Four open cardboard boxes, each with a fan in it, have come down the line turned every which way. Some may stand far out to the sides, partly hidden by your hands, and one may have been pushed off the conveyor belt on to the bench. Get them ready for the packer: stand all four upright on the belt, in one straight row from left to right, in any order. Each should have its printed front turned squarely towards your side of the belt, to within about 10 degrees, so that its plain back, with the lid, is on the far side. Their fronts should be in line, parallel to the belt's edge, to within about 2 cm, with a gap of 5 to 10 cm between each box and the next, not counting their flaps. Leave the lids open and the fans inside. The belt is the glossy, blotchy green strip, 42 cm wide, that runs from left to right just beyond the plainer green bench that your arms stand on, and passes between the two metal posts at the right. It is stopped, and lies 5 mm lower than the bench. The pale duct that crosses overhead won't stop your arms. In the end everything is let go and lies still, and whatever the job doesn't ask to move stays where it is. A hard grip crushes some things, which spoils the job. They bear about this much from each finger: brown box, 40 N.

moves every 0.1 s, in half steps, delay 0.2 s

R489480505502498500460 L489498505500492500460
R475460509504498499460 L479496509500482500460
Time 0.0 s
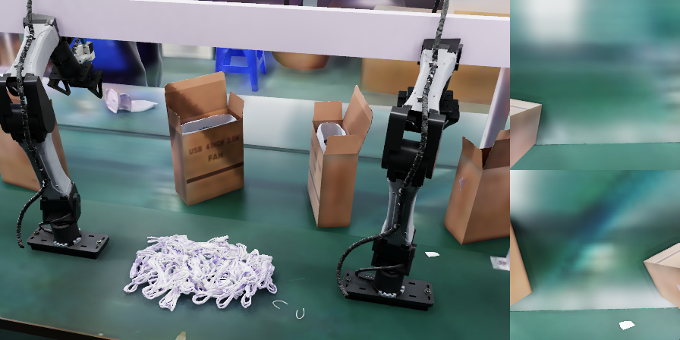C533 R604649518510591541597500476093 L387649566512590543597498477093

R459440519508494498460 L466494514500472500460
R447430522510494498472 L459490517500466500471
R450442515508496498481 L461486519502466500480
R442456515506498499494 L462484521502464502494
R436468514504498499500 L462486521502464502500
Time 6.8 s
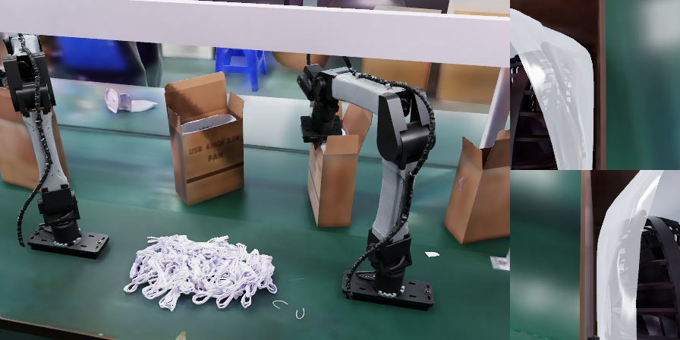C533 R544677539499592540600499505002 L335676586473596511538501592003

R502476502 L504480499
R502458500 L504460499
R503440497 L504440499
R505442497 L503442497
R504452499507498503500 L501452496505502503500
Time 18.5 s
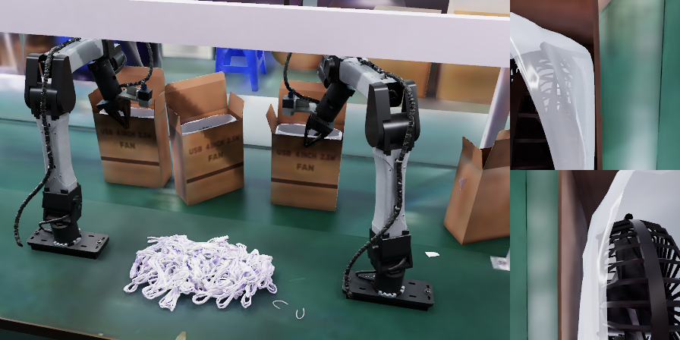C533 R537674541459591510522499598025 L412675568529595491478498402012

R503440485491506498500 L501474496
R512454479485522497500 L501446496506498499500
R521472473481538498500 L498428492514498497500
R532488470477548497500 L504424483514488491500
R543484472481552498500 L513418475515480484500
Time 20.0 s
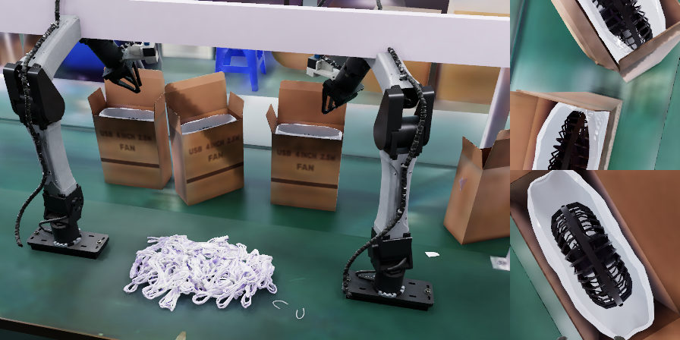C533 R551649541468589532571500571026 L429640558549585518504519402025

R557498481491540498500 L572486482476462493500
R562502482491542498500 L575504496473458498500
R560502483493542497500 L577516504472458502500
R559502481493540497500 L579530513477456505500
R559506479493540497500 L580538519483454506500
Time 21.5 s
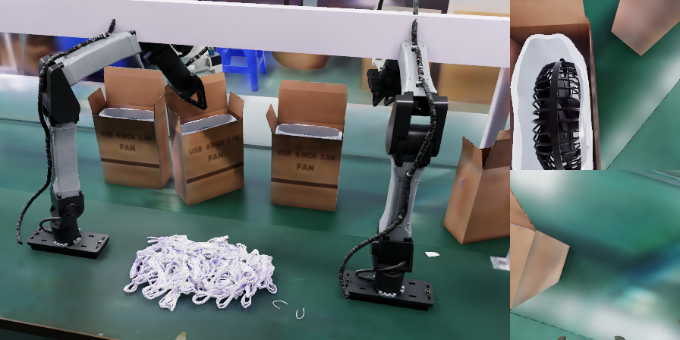C533 R583644537496589545600501507026 L470651550547585523548497412025

R597522485500558498500 L524512527513492493500
R595524487502558498500 L518492525512492491500
R595526485502558498500 L511494522511492495500
R597528483502558498500 L506498519510494498500
R597526485502558500500 L504500518510494498500
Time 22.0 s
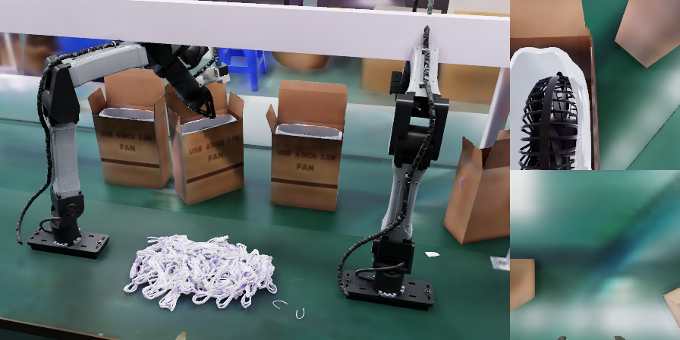C533 R600646535510589544597502474026 L475658553549584525549497413025

R567522487502542498500 L503502516508494498500
R567524487500540498500 L500502510504496499500
R575532486500544500500 L501500504
R563530488498536500500
R573536486498540500500
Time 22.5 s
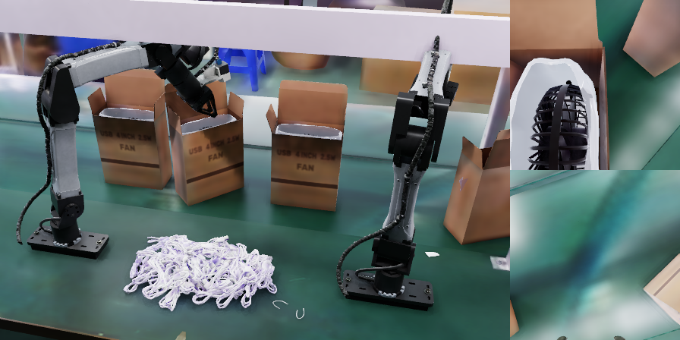C533 R616648533523588542584505445026 L475658555549582530552500415025

R577538487497544503500
R563540490495536503500
R575542486495540503500
R577538485497544503500
R564530486498536500500
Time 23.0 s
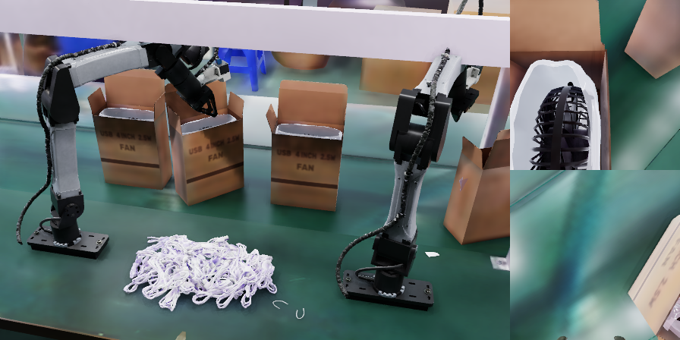C533 R628651531530588537568508427026 L475658555549582530552500415026

R574530482498540500500
R576526483498542500500
R568524483498538500500
R566522483498536500500
R556520484496532501500
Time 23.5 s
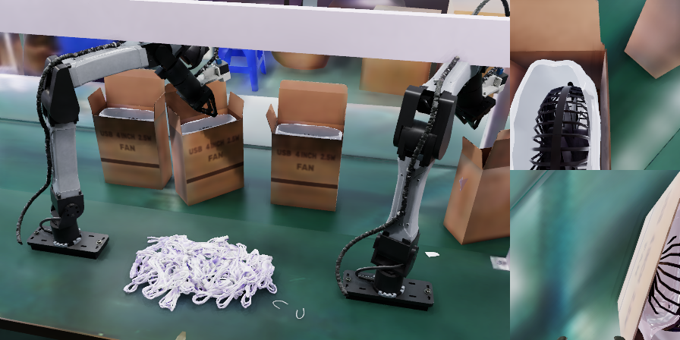C533 R642655528535588530549510413026 L475658555549582530552500415026

R554516484498530500500
R548520483496526501500
R531522485494520501500
R528520488492518502500
R526518488492516502500
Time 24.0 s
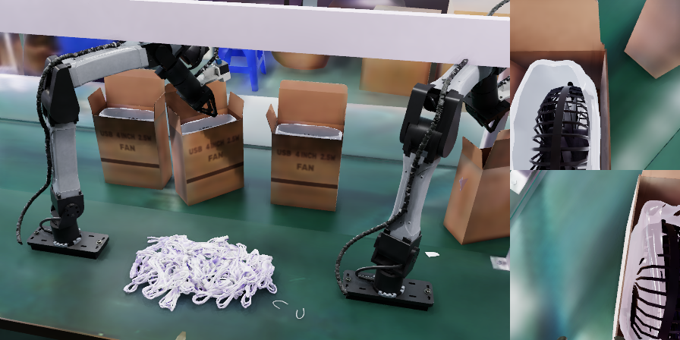C533 R649655526538588527536513407026 L475658555549582530552500415026

R525520484492516502500
R524524480490516502500
R522524481490516502500
R521524483490514502500
R515524484488512503500
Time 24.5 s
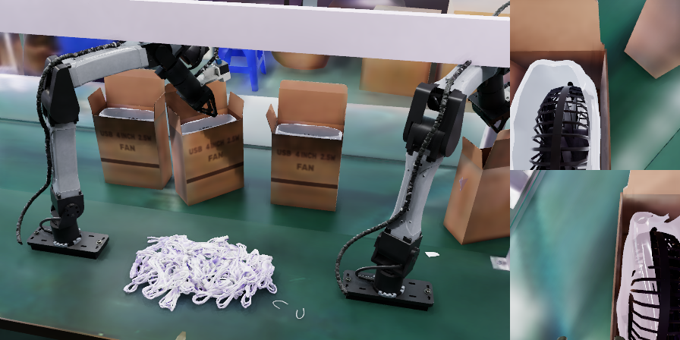C533 R654655526540588526529514405026 L475658555549582530552500415026

R509524486488508503500
R507522486488506503500
R505522487490506502500
R505522487490506500500
R505522487490506500500
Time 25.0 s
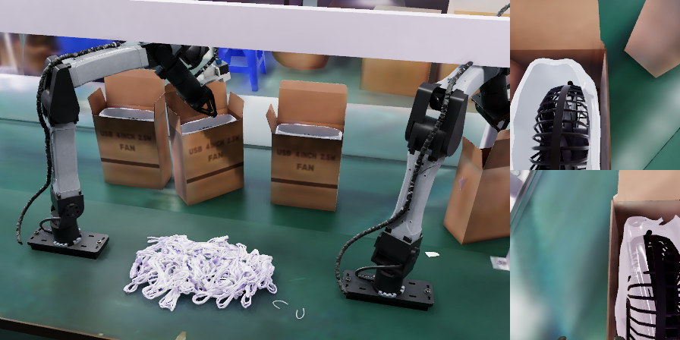C533 R655655525540588524526514404026 L475658555549582530552500415026

R504522489490504502500
R502522491490502502500
R499518494493502504500
R499512496
R498504498
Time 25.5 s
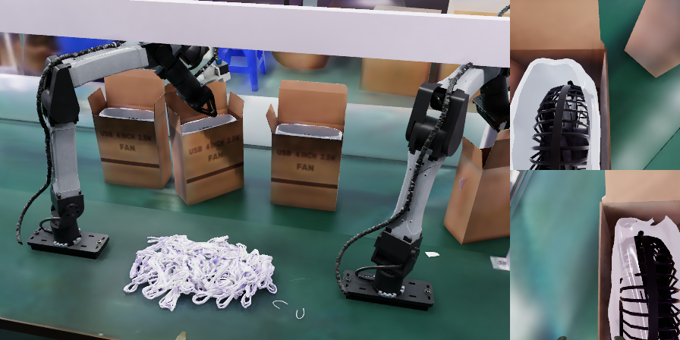C533 R656658524540589519523510403026 L475658555549582530552500415026

hold
hold
hold
hold
R497518505497498505500 L502520498497498505500
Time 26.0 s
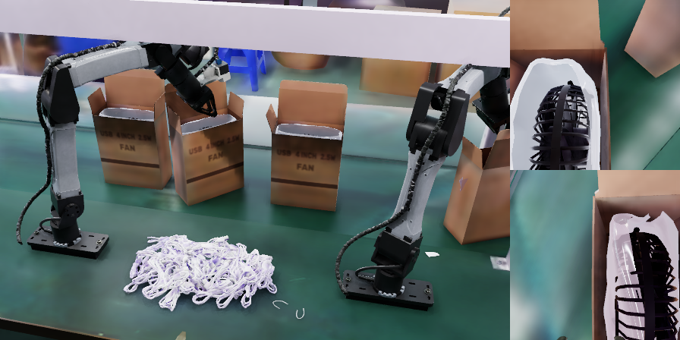C533 R656658524540590518523510403026 L475658555549582530552500415026

R495538507492498510500 L504540491494498510500
R495564507485498516500 L504564491491498516500
R497582505482498518500 L505582495488498519500
R495580503482498518500 L503588503488496521500
R494568501483498518500 L504592507486496521500
R497546503488498513500 L504576509490496519500
R495534503492498510500 L506560507493496514500
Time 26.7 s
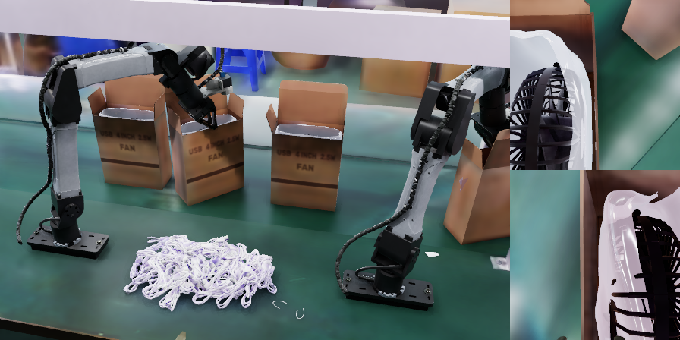C533 R656671524531595509522502403026 L475667552542587525552499414026

R494518501495498505490 L504542507496498509491
R494508501497498503490 L504532507497498507491
R494506501498498502494 L506526507497498507494
R494506501 L506524509499498504500
R494506501 L506524509
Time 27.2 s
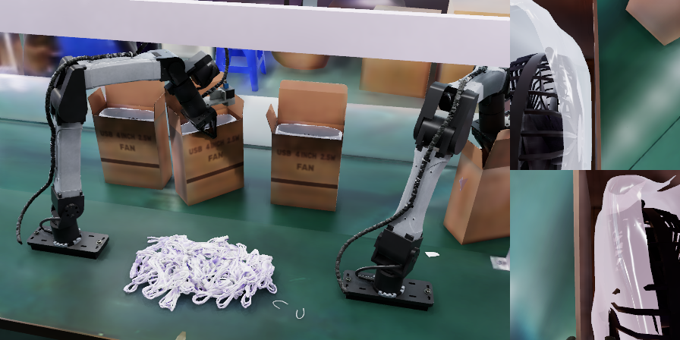C533 R656676524527596505522499402016 L475673552538590522552499415017

R497504503 L506522509
R497502503498498502489 L506520507499498504488
R497502503498498502489 L503514505498498502488
R497502503 L503504503
L501498504
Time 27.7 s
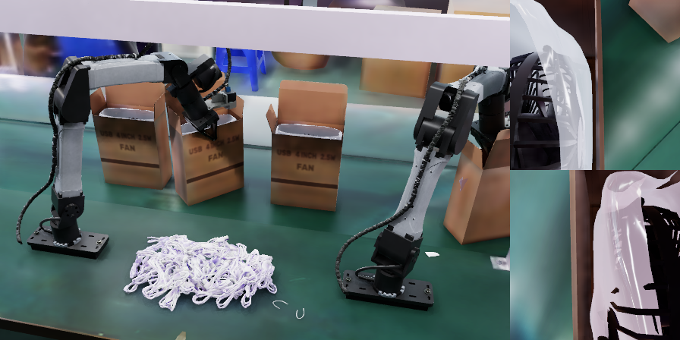C533 R656677524526596504523498403002 L475677553535591521552499415002

L501498504
L501498504
R498488500 L502488502
R498476500 L502476502
R498456500 L502456502
R498438498 L500438502
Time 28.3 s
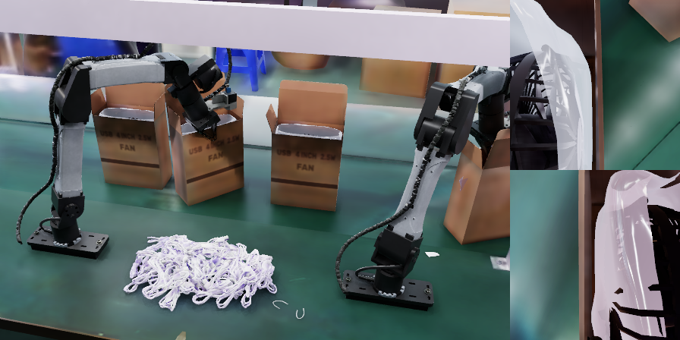C533 R656677524525597503523497403002 L475676553535591521553499415002

R497442497 L498440500
R499454496505502493500 L496446499505502495500
R499474494503502495500 L496458499505502495500
R502478498505502495500 L498464498505502495500
R506476501507500492500 L500462502507502494500
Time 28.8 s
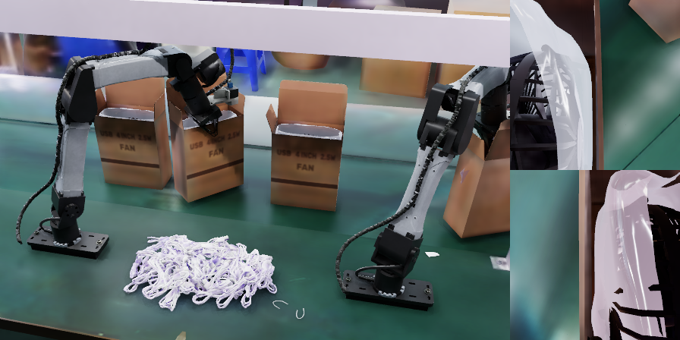C533 R655672524522597502523496403002 L476673553533593519554499416002

R509476504508500490500 L503460503507502492500
R509476504506500490500 L503464505507502492500
R509476502506502490500 L503472503507502492500
R507478503507502492500 L498482500505502497500
R506478501505500493500 L498486500
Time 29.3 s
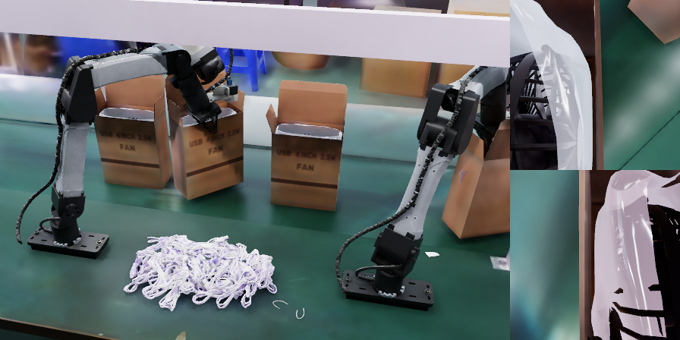C533 R655672524522597502523496403002 L476671553534592520554499416002

R504480499505500493500 L498486500
R502482498503500495500 L498486500
R502488498 L498486500
L500492500
R502506498
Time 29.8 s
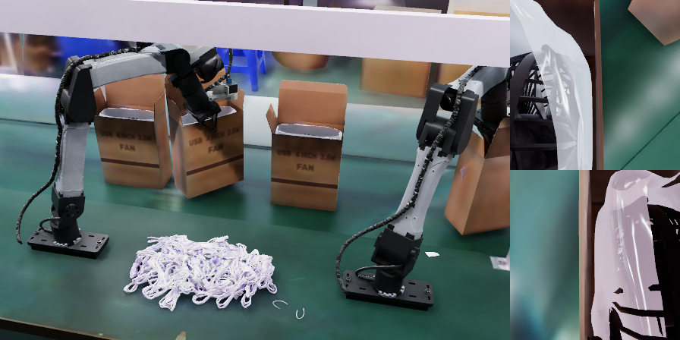C533 R655669524525597505523499403002 L476670553534592521554499416002

R501508496
R501508496
R499508496
R499508496
R500508498
R500508498
R500508498
R500506500
R500506500
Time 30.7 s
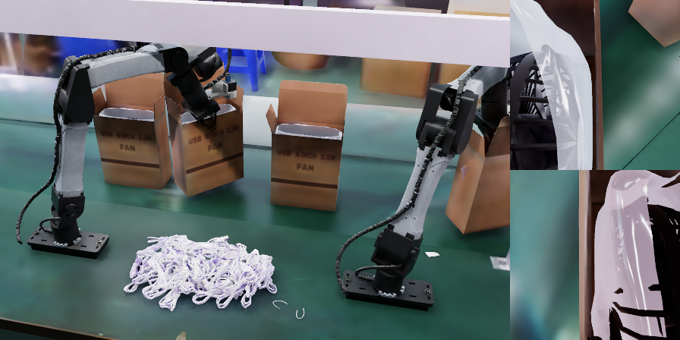C533 R655668524526597505523499403002 L475669553535591522553500415002

R500506500
R500506500
R500506502
R495508507500494500500 L500502502500506500500
R488508513500490500500 L500504502498510500500
R476510522500480500500 L500504502498520500500
R466504532502472500500 L502506500498528498500
R456496540503462497500 L504506499496536499500
R448486544507454496500 L504506501496542499500
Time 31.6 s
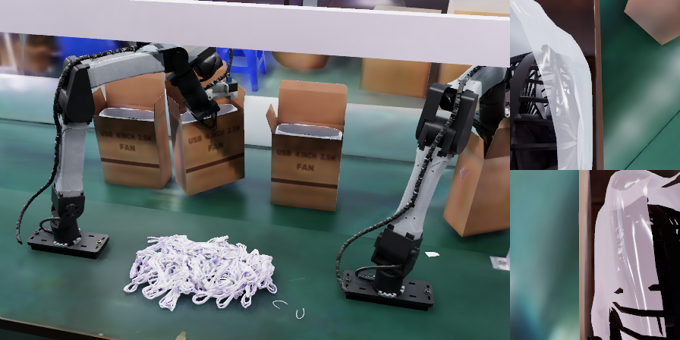C533 R654671525524597503527496404002 L476669553536591521548501412002

R442478543509448496500 L506506499496550499500
R438474544512444497500 L508506498496556501500
R438472542512442497500 L507512494494558501500
R437476538512442499500 L504516491493560504500
R438478534512442499500 L501518487491560504500
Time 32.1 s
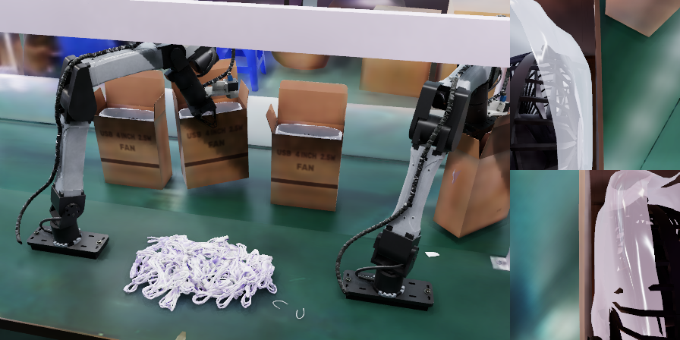C533 R643673532522597508554495416002 L476667555542590512522503402002

R437478530513440501500 L501516485489562505500
R439478528513440501500 L500522484488558503500
R440476525513438501500 L498532482488556503500
R441478521513438501500 L495538479486540503500
R441478519513438501500 L497538478484526501500
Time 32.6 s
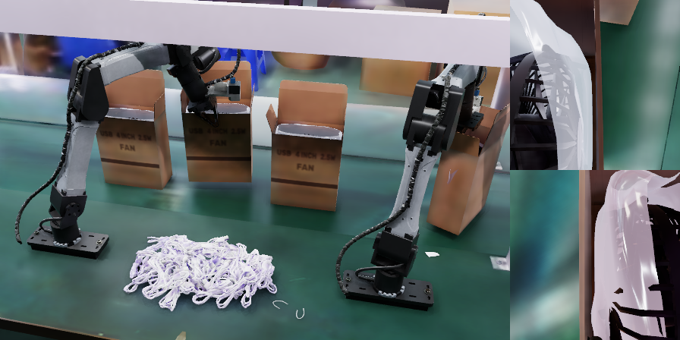C533 R633673535516598514579496438002 L477669556541591499489504401002

R442478515513438501500 L500528482485514499500
R441478513515438501500 L498524482484510500500
R442478509515438503500 L499522484484506500500
R444478506515438503500 L499518486485504499500
R446476504515436503500 L501518485484502500500
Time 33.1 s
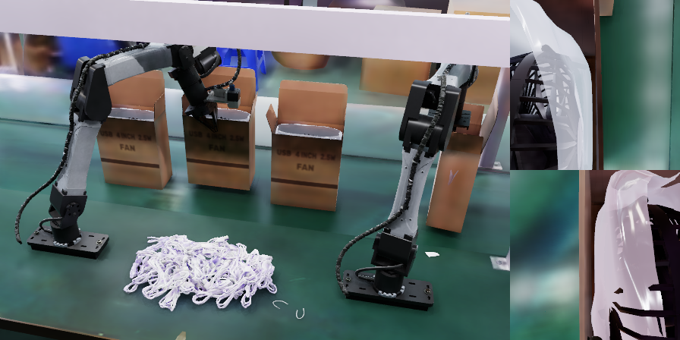C533 R626673535509598518594497465002 L476671555540592495479504402002

R445478502513436503500 L501518485484502500500
R442480498513436505500 L501516487485502499500
R441482494511436506500 L499516488488502501500
R443482490512436508500 L498512490492502502500
R444482488512436508500 L499506494
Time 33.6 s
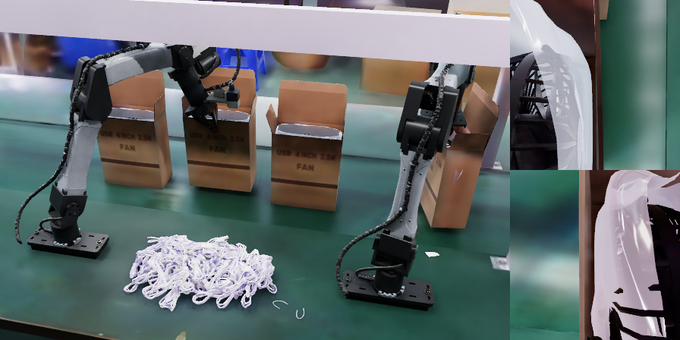C533 R620672533503598521600498498002 L476672554541591491479500402002

R446482487512436508500 L497500497
R446482487510436508500
R450482486510436510500
R449482484510436510500
R452480486511436512500
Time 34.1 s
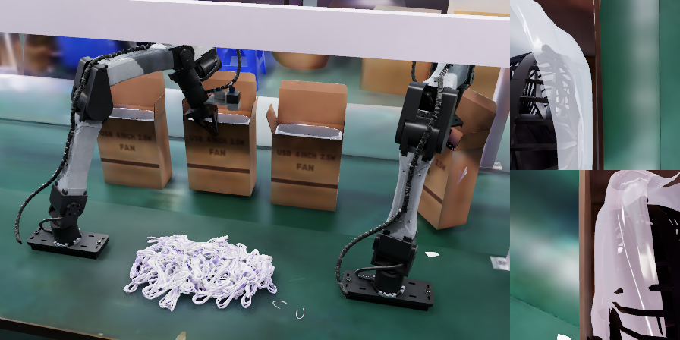C533 R614672529494598519594499535002 L476673553541591488478498403002

R452480488513436512500
R455480489513438512500
R457478491513438513500
R460478494513438513500
R460478496513438513500
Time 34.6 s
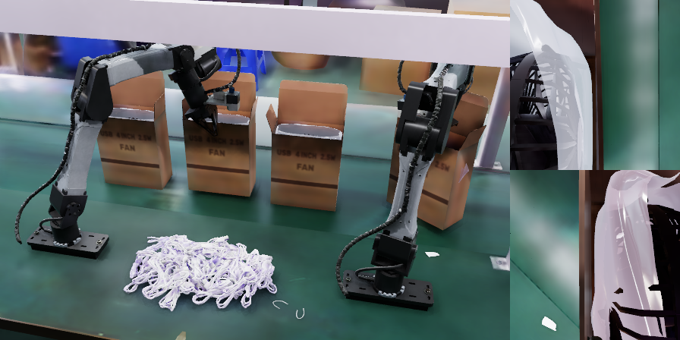C533 R610672525486598514575501566002 L476674553540591488478497403002

R461484498515440511500
R461490498515442511500
R461492498516442509500
R458492497516442509500
R458498497513448512500
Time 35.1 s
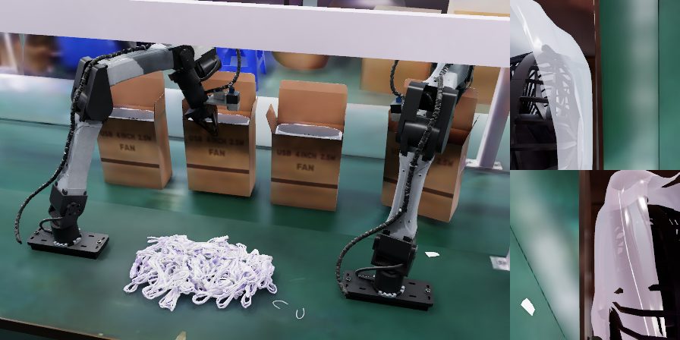C533 R609670524484598512549497587002 L476674553540591488478497403002

R456502497509454512500
R456504497507462513500
R459504499505472515500
R465508499503482516500
R469508501502488518500
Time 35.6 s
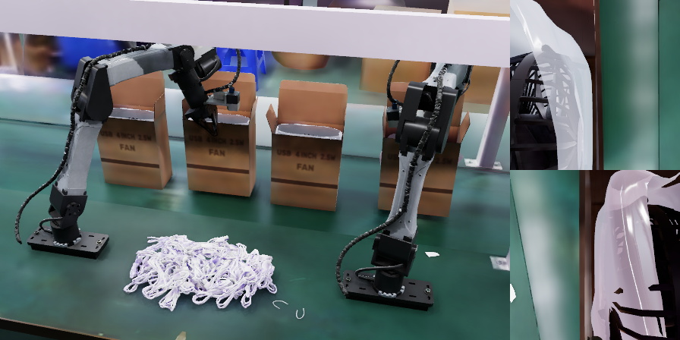C533 R607672523483598510527495596002 L476674553540591488478497403002

R470510503500492518500
R470506504502494518500
R470506504502496518500
R470504504502496518500
R470502504501496516500
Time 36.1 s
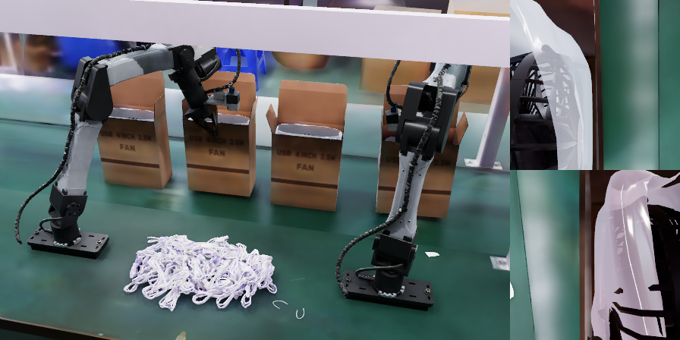C533 R607673523482598509522496597002 L476674553540591488478497403002

R470502504501498516500
R470502504501498516500
R472502504501498516500
R476500503501498516500
R480498502503498512500
R486496501502500508500
R492496500
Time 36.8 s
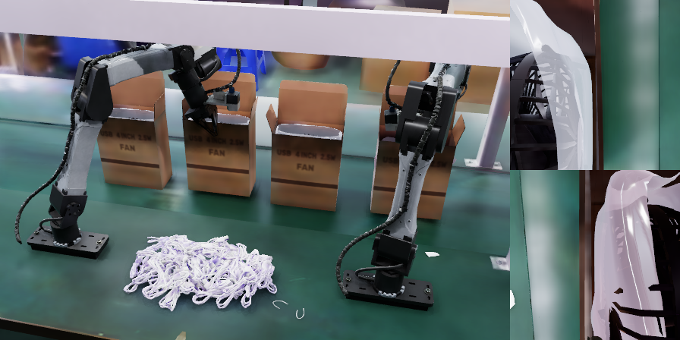C533 R604674523476597508521497598002 L476674553540591488478497403002

R498498498
hold
hold
hold
R500500502 L498504500
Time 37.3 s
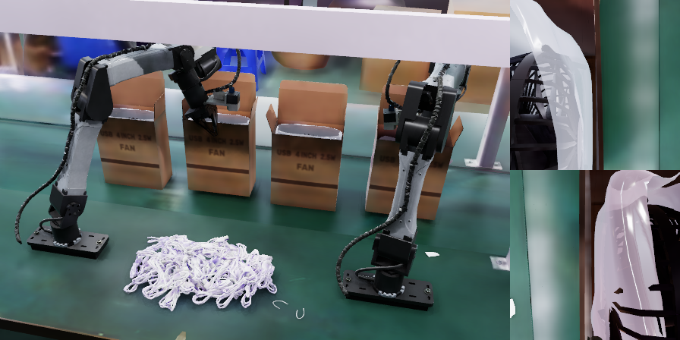C533 R603674523474596509521497598002 L476674553540591488478497403002

R501504504498500500500 L496508501
R501508506 L496512501
R502512510497500503500 L497510503
R502514510 L501502504
R505514511497500503500 L503504503
R504506509498500500523 L503502505502500498524
R504502507498500500523 L505502505502500498524
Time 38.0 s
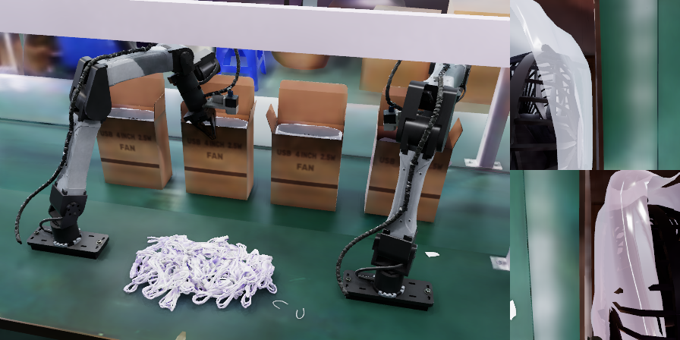C533 R603675524473596507521499598002 L475676553539591488478496403002

R506482507507500494514 L503486503500498498514
R507466505512500489500 L500474502
R507442505519502486500 L498450500
R507418503529506481500 L495438497495498505500
R506414499530520489500 L479438486492488508540
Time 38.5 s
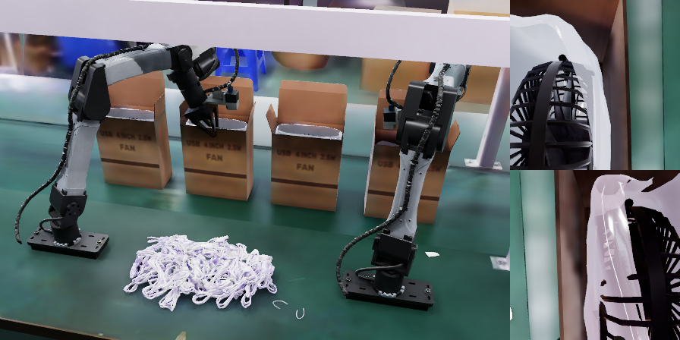C533 R603672525473596511521495598025 L477669554544589491477502403025

R503424495527532500500 L461450474487476513540
R507436494523540509540 L449474462480470521540
R512442497519544514540 L448470460482468518530
R513452501515538511540 L461474470488476513521
R511460504512530508528 L470490476490484512506
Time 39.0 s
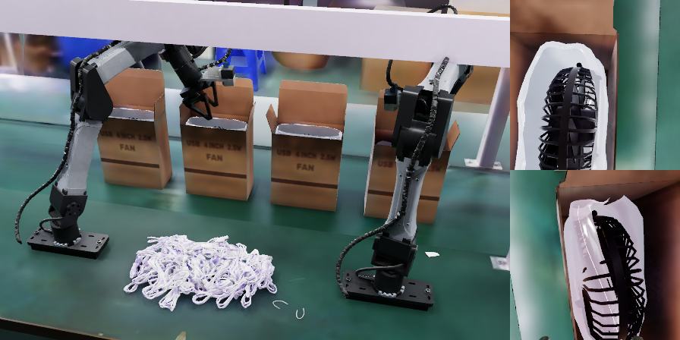C533 R602658524476592531535478591065 L474655553546589496487502401087

R509468504510524506519 L482506482490490512500
R511474502507520505506 L489514486490492512500
R513480501505516503500 L493516487492494510500
R513484501504512499500 L494516489492496510500
R512490499503510497500 L496516493493498508500
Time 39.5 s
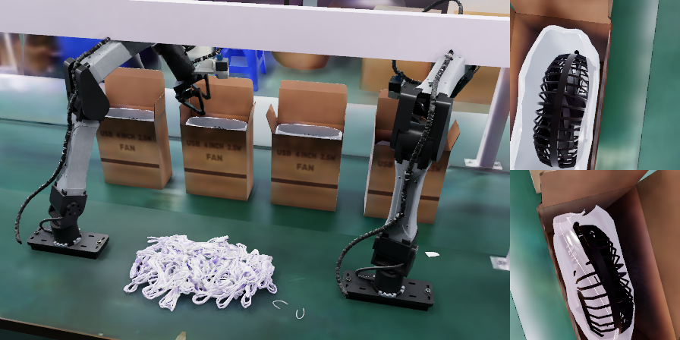C533 R601653525475588539547476585092 L471651551545589497492501400093

R512492499501508496500 L497514497495498507500
R512494499501508496500 L500512500
R514496499501508496500 L502510502
R512496499501506496500 L505510503
R510496498 L505506503
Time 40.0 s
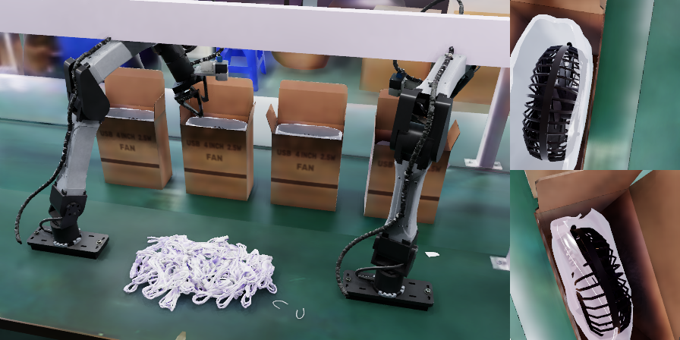C533 R601652525475588540549476584092 L470652550542591496494499400093

R508498498 L502502502
R508500500
R506500501
R504500501
R504500501
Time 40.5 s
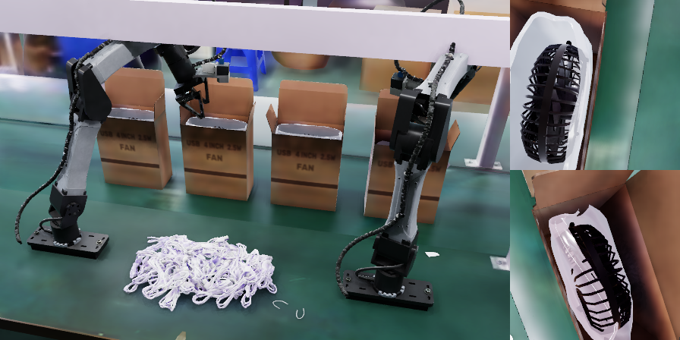C533 R602652524476588541551475583092 L470653550541591495494498400093

hold
hold
hold
hold
hold
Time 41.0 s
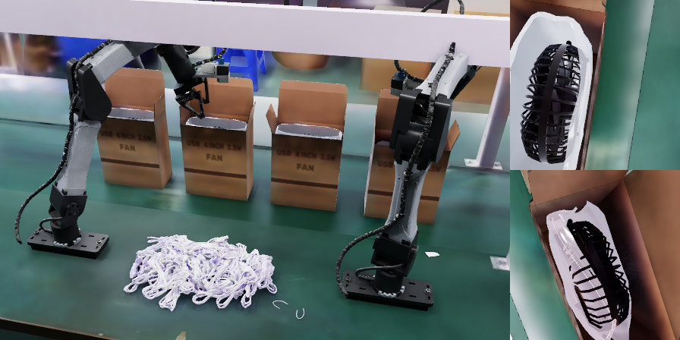C533 R603652524477588541551475582092 L470653550541591495494498400093

hold
hold
hold
hold
hold
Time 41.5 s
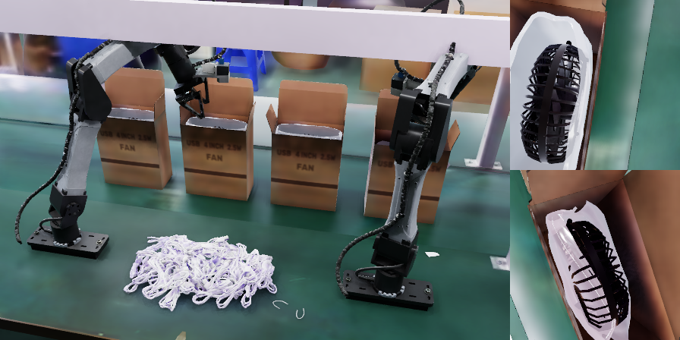C533 R603652524477588541551475582092 L470653550541591495494498400093

hold
hold
hold
hold
hold
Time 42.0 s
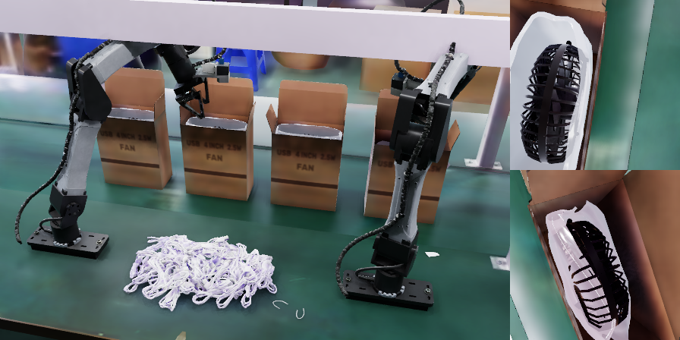C533 R603652524477588541551475582092 L470653550541591495494498400093

done
